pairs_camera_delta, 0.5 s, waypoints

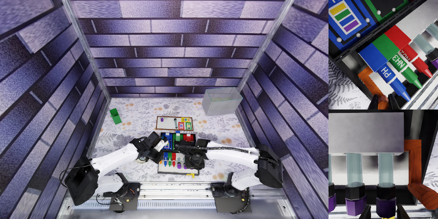R 161 335 780, -2 67 74, 100 6 -3, 31. L -21 292 805, 44 52 73, 72 28 -63, 14. Camera 886, 0 -65 -76

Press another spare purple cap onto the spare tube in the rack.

R: position x=+2 y=+5 z=+6 rotation rx=+0.8 ry=+0.1 rz=-1.1 grip=-1 | L: position x=+0 y=+0 z=+0 rotation rx=+0.0 ry=-0.1 rz=-0.1 grip=-14
